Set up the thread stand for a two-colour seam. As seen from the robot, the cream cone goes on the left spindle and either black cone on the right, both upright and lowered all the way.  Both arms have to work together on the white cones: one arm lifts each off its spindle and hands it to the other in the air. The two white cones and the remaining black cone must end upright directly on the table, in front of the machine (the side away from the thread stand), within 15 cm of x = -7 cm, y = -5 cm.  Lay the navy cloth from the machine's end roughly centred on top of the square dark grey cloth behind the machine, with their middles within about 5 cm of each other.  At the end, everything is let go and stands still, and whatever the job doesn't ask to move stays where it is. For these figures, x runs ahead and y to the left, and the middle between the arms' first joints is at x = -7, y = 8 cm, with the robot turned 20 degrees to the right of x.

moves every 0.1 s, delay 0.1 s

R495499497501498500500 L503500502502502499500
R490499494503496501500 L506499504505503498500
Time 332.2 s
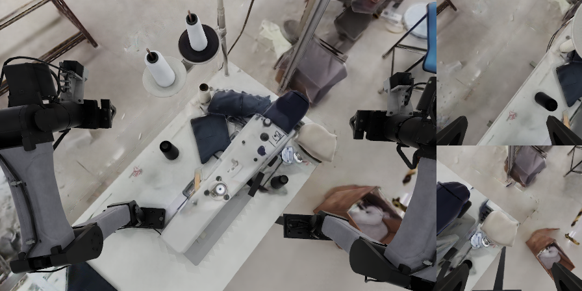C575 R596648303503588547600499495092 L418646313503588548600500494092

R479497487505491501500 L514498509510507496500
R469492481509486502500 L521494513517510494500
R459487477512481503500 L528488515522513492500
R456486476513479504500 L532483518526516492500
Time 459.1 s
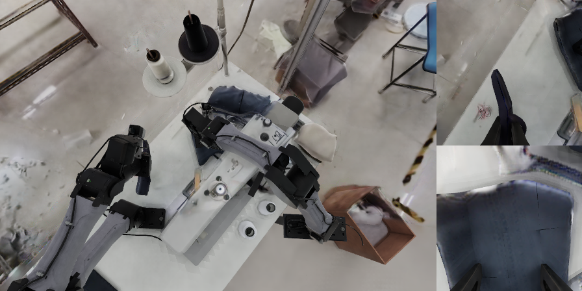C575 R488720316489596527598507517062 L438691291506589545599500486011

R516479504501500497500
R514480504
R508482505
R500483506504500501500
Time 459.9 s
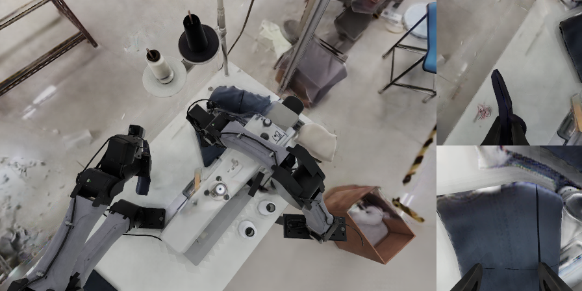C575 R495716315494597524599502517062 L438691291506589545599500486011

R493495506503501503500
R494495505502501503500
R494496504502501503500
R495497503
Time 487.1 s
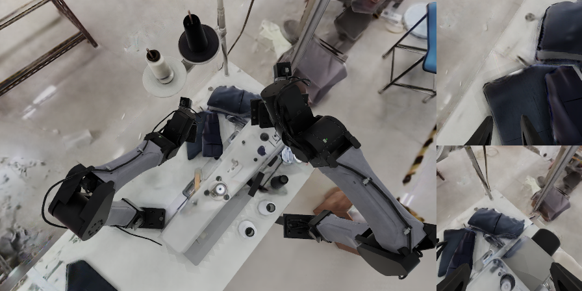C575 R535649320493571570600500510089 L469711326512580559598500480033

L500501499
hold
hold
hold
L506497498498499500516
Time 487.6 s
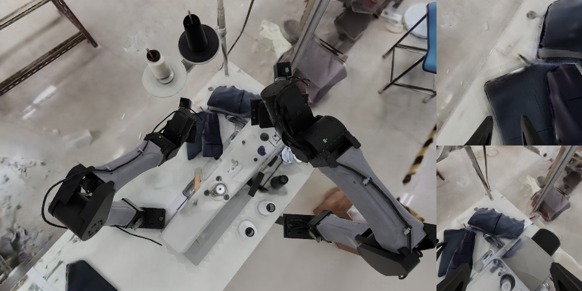C575 R535649320493571570600500510089 L469711326511580559598501480033

L512495495496499500516
L525490490492498501538
L535485490489496500531
L531488491489495501515
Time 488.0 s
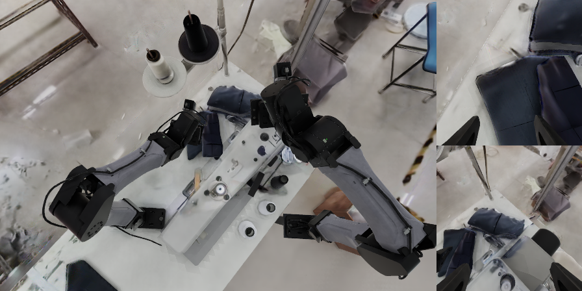C575 R535649320493571570600500510089 L476707323512583555597500477079

L527501485485494503514
L525509480482493505513
L521510483484493505507
L518514486486494504500
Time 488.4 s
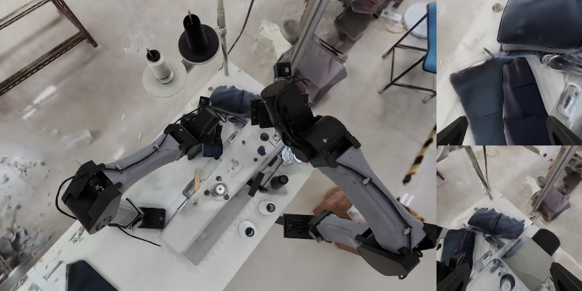C575 R535649320493571570600500510089 L486705319511588547598500478091

L512520487487494503500
L508526491490495502500
L506528493492496501500
L505526496494496500500
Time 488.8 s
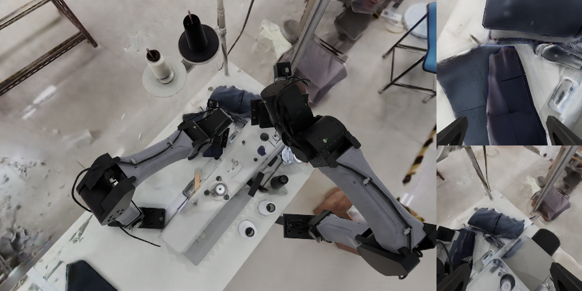C575 R535649320493571570600500510089 L490709316506592540598502481091

L505526497495497499500
L505522498496498498500
L505517499497498498500
L502513501497498497500
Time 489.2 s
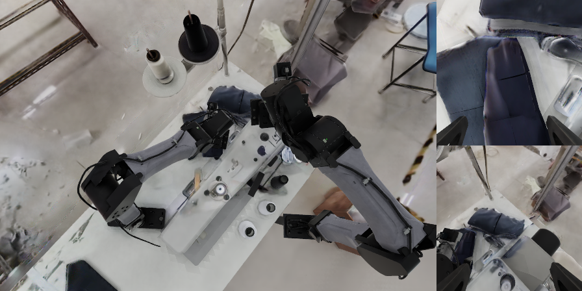C575 R535649320493571570600500510089 L489713316503593538598503483091

L499512504497498497500
L494513505497498497500
L493511506498499497500
L490509508498499497500
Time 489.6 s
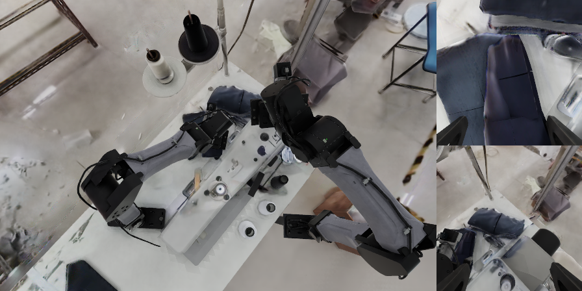C575 R535649320493571570600500510089 L488714316503593537599503483092

L491505509498500497500
L491503509499501497500
L492501509499501497500
L496500507500501497500
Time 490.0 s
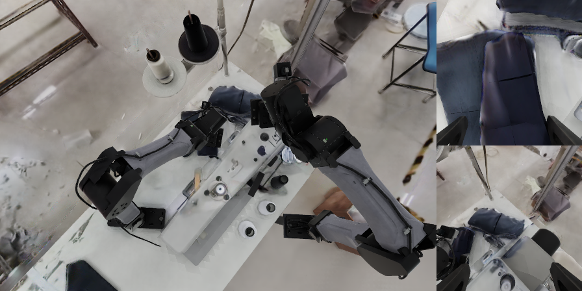C575 R535649320493571570600500510089 L483716317502593536599504485092

L501499505500501496500
L505491504502501496500
L506483503504501495500
L507477503506501495500
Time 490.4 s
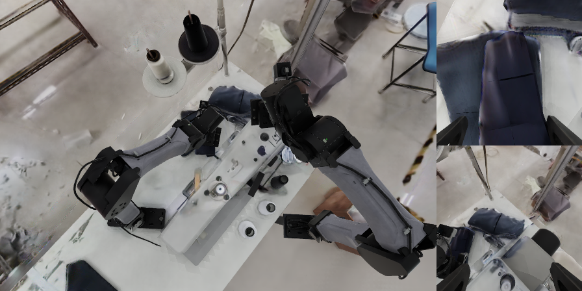C575 R535649320493571570600500510089 L482716318502593536599504484092

L506475504506500496500
L504484502504500498500
L502493501
L501497502
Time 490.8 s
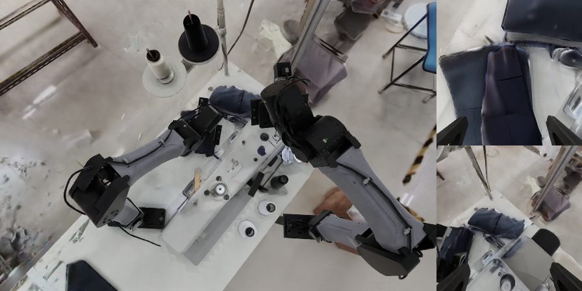C575 R535649320493571570600500510089 L484709319506591541599500484092

L500497502
L500497502
L500497502
L500497502
L501497502
L501497502
L502497502
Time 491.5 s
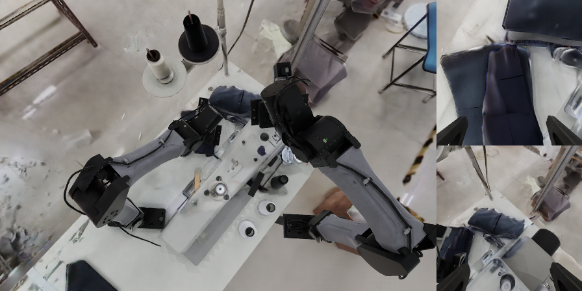C575 R535649320493571570600500510089 L483709319506591541599501484092

L502497502
L501498502
hold
hold
